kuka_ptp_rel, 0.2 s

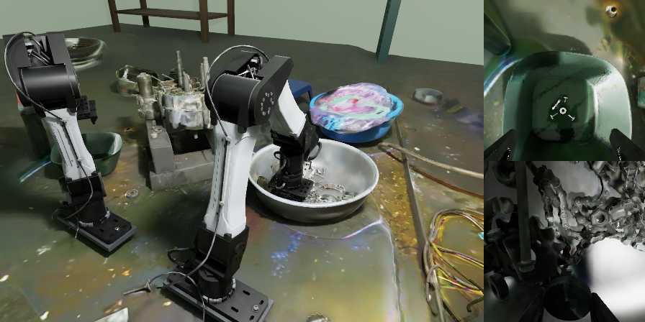R joints -2 103 56 -35 0 -2, 323 -201 27, 13 0 -99, 0 -100 0, 42. L joints 61 72 53 -37 5 5, 172 466 176, 34 44 -83, 80 -59 1, 88. Camera -295 -432 565, 73 45 -52, 53 -85 0

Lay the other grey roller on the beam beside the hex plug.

R: PTP_REL {A1 -0.08, A2 -0.15, A3 0.12, A4 -0.28, A5 -0.01, A6 -0.08}
R: GRIP(36.9)
L: GRIP(87.2)
